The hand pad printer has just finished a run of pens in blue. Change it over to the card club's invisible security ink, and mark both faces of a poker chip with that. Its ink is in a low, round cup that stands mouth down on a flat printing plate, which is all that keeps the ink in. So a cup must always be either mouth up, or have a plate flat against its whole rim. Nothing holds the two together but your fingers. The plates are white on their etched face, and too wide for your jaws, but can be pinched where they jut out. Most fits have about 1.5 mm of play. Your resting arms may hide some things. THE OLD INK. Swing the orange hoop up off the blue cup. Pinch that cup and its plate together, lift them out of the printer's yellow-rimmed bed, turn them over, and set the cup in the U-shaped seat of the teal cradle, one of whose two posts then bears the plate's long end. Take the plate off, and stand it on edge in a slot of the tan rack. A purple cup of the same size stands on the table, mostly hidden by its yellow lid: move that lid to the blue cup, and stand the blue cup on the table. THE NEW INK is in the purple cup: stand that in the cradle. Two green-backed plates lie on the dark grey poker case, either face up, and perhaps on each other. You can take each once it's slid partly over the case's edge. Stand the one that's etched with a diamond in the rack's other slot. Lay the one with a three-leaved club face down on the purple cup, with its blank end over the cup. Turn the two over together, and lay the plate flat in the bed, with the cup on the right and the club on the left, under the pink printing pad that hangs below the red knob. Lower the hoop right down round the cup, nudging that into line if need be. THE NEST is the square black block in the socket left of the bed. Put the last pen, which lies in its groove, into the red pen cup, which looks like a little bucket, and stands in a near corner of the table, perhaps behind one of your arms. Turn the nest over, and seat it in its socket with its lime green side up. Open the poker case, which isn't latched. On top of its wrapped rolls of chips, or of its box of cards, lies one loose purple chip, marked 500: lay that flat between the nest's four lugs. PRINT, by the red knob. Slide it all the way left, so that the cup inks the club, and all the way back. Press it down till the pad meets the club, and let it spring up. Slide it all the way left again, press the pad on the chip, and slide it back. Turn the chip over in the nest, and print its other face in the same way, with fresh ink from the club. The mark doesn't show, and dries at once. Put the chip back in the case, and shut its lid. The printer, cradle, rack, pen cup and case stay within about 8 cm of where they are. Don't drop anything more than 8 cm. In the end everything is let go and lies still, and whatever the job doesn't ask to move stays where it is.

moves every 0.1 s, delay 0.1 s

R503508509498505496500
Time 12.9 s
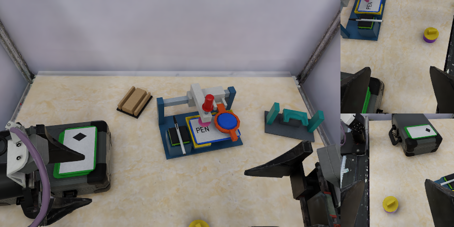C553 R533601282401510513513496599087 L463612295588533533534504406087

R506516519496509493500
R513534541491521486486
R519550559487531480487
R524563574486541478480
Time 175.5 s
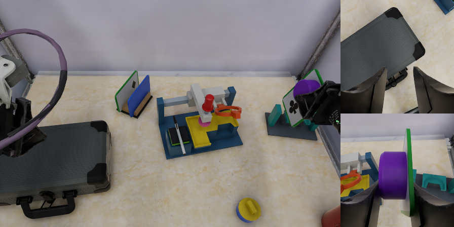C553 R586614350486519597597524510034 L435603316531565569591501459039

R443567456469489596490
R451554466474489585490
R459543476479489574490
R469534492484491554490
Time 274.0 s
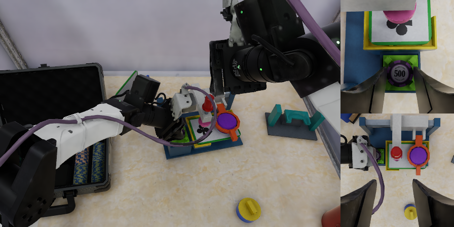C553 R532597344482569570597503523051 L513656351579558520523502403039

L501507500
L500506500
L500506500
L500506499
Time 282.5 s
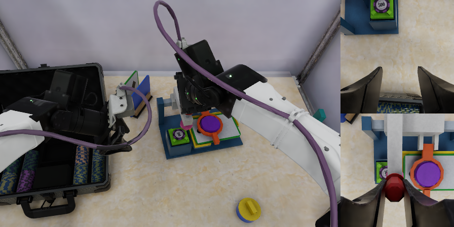C553 R514629355485573567598500522022 L477637332579559518522502402052

R478496499502501503490
R481496499502501503490
R483496500502501503490
R489496501502501503490
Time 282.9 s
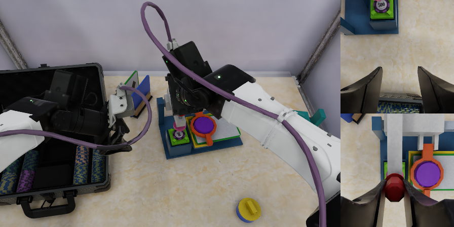C553 R510629354485573567598500521022 L477637332579559518522502402052

R492496502502501503490
R493496502502501503490
R494496502502501503490
R496496502502501503490
R496496502502501503490
R495496502502501503490
R495496502502501503490
R495497502502501503490
R496496502502501503490
R496496502502501503490
R496497502502501503490
R496497502502501503490
R496497502502501503490
R496497502502501503490
R496497502502501502490
R496497502502501502490
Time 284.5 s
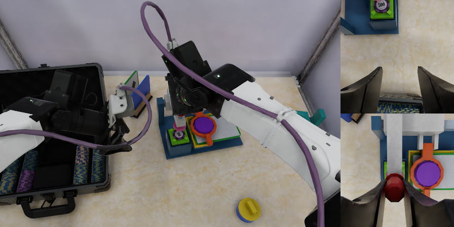C553 R510629354486573567598500521022 L477637332579559518522502402052

R496496502502501502490
R496496502502501502490
R501496503502500502490
R505496504502500502490
R517497506502500502490
R528495508502500502490
R538494509
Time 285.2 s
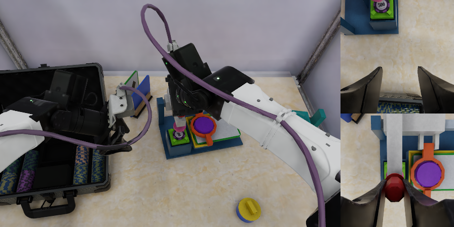C553 R510630354485572567598501521022 L477637332579559518522502402052

R548493510
R540494508
R536495508
R531497507
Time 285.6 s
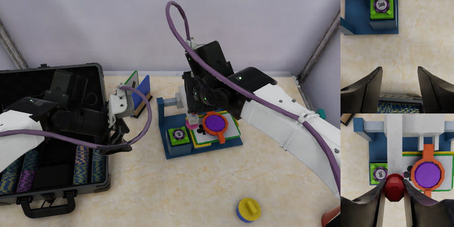C553 R520629356485571568598501521022 L477637332579559518522502402052

R531499506
R528498506
R525498505
R522498504
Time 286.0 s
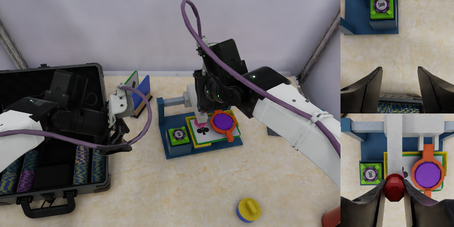C553 R526629358485571568598501521022 L477637332579559518522502402052

R520499504
R519499504500498500490
R512498502
R507498501
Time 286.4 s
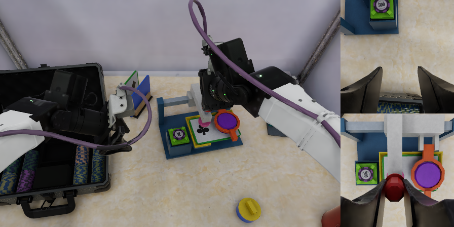C553 R529629358484571568598502521022 L477637332579559518522502402052

R507497501
R506497501
R504497501
R504497501
R504497501
R504497501
R504497501
R504497501
R504497501
R504497501
R504497501
R504497501
R504497501
R504497501
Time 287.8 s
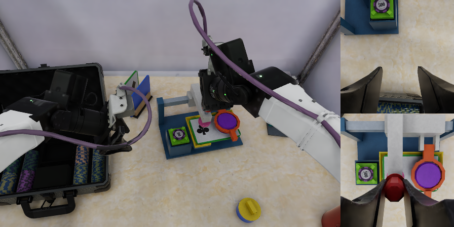C553 R529629358484572568598502522022 L477637332579559518522502402052

R504497501
R503497501
R503497501
R503497500
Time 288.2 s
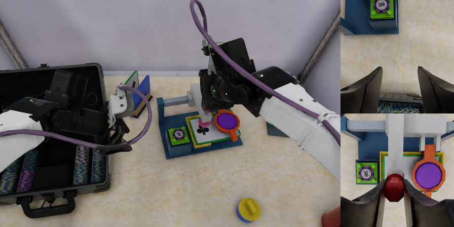C553 R529629358482572567597503523022 L477637332579559518522502402052

R503498500
R503498500
R503499500
R503499500
R503503500
R503507500
R504518501
R504528501
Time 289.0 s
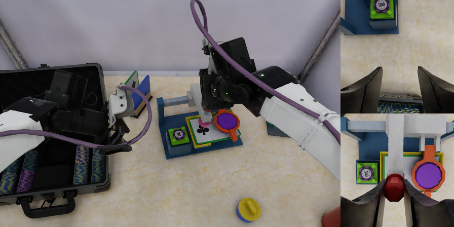C553 R529629358482571568597503523022 L477637332579559518522502402052

R504539501
R505548501
R506552501498502498490
R506554501498502498490
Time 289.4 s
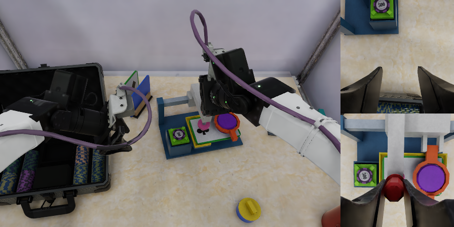C553 R529633358481569570597503523022 L477637332579559518522502402052

R506555501496503497490
R507559500493503497490
R507554499491504496490
R507550499490504496490
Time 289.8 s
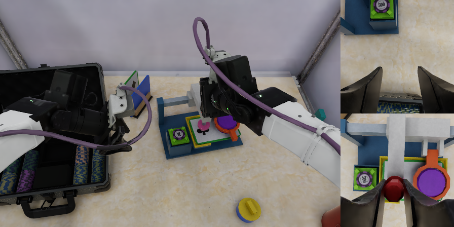C553 R529634359479564574597504525022 L477637332579559518522502402052

R506538499490504496490
R506526499490504496490
R505513499490504495490
R505501499490504496490
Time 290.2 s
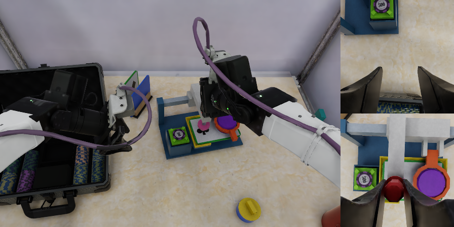C553 R529633359479565573597503525022 L477637332579559518522502402052

R505494499491504496490
R504491499492504497490
R504492500493505497490
R504488499496505498490
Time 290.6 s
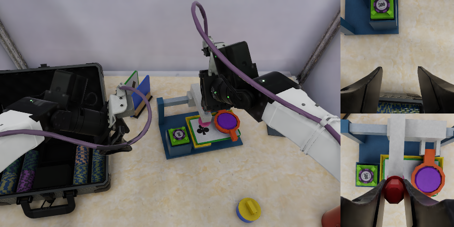C553 R529629359480569569597502526022 L477637332579559518522502402052

R504488499498505499490
R504488499500505500490
R504488499501505500490
R504488499501505500490
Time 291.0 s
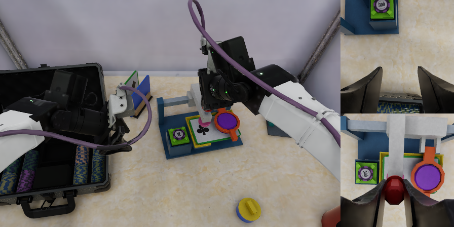C553 R529629359481572567597501525022 L477637332579559518522502402052

R499488498501505501490
R493489497501505501490
R480490495501504501490
R467491492502504501490
